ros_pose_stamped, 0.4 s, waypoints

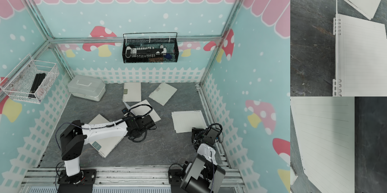R 251 -392 53, 73 2 -68, -68 0 -73, 45. L 294 -10 131, 74 12 -66, 47 -80 37, 9. Camera -130 -79 882, 64 1 -77, 0 -100 -1
right_pose: {position: {x: 0.2514, y: -0.3919, z: 0.0532}, orientation: {x: -0.650, y: 0.646, z: -0.277, w: 0.290}}
right_gripper: {position: 0.0448}
left_pose: {position: {x: 0.2940, y: -0.0105, z: 0.1312}, orientation: {x: 0.860, y: 0.305, z: 0.403, w: 0.072}}
left_gripper: {position: 0.0092}

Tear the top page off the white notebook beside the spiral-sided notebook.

right_pose: {position: {x: 0.2541, y: -0.3948, z: 0.0568}, orientation: {x: -0.646, y: 0.644, z: -0.286, w: 0.292}}
left_pose: {position: {x: 0.2926, y: -0.0109, z: 0.1302}, orientation: {x: 0.860, y: 0.303, z: 0.404, w: 0.070}}
left_gripper: {position: 0.0296}
